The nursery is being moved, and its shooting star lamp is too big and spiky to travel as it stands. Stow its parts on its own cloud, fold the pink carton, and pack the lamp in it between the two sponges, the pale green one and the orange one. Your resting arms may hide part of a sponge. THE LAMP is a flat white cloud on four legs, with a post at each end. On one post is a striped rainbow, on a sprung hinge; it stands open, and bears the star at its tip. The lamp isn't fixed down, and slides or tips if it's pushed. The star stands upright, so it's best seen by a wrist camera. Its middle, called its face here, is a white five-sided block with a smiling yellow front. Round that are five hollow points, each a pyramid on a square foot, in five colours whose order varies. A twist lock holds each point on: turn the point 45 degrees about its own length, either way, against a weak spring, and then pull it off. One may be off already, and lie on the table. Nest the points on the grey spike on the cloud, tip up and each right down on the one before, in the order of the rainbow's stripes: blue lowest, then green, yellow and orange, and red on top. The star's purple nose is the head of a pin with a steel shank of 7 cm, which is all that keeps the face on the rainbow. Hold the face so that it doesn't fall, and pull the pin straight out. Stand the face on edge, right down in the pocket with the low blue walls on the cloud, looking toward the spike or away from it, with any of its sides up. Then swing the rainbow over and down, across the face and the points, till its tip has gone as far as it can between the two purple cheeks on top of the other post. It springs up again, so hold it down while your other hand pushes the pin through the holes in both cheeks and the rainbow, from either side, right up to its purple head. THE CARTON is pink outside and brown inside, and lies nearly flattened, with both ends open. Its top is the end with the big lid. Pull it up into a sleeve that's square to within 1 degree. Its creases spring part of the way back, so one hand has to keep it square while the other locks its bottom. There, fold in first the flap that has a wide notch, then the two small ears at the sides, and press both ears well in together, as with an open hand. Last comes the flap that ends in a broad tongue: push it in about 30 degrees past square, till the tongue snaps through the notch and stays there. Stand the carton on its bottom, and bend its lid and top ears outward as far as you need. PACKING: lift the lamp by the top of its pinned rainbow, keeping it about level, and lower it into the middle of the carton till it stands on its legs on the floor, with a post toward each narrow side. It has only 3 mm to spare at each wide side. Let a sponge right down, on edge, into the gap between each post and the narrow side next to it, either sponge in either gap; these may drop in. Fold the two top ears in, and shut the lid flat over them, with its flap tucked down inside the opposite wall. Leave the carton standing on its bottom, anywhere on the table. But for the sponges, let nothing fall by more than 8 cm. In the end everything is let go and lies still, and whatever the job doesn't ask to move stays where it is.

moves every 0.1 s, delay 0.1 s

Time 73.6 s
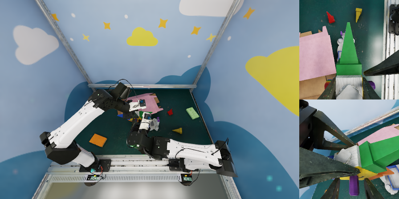C550 R482635320467530590585551514036 L484632326555583513513507401038

R496509500499498498500
R496509500499498498500
R496509500499498498500
R496509500499498498500
R496509500499498498500
R497508499499498498500
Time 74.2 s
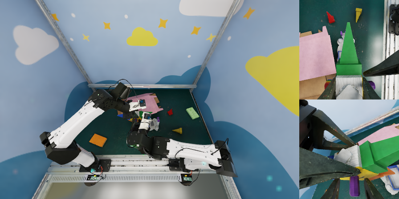C550 R482636320467531589585551514036 L484632326555583513513507401038

R498506499
R499503499
R499502500
hold
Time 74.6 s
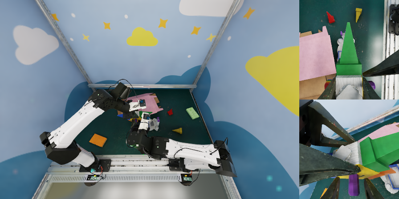C550 R481637320466531589585550515036 L484632326555583513513507401038

hold
R500502500
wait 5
R500500500500500500494
R500500500500500500494
R500500500500500500488
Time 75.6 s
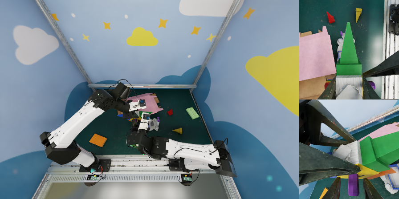C550 R481637320466531589585550515031 L484632326555583513513507401038

R500500500500500500488
R500500500500500500488
R500500500500500500488
R500500499500500500490
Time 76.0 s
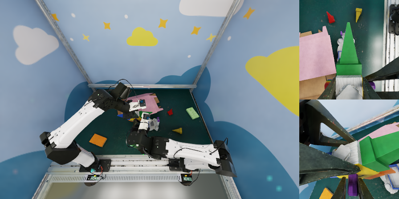C550 R481637320467531589586550515016 L484632326555583513513507401038

R499499499500500500491
R499499499500500500495
R499499499500500500495
R499499499500500500494
